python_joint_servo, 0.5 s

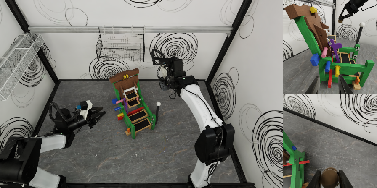R joints 13 102 100 -41 0 -11, 482 -187 274, 72 17 -68, 35 -93 14, 28. L joints -6 88 27 55 51 4, 346 144 190, 55 -83 -5, -83 -55 1, 33. Camera -125 -53 897, 64 -1 -77, -1 -100 1
right.servo_j([0.228, 1.774, 1.739, -0.719, 0.008, -0.195])
right.gripper.move(0.028)
left.servo_j([-0.098, 1.533, 0.468, 0.957, 0.890, 0.072])
left.gripper.move(0.033)

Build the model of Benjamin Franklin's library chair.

right.servo_j([0.408, 1.771, 1.816, -0.853, 0.029, -0.122])
right.gripper.move(0.000)
left.gripper.move(0.034)
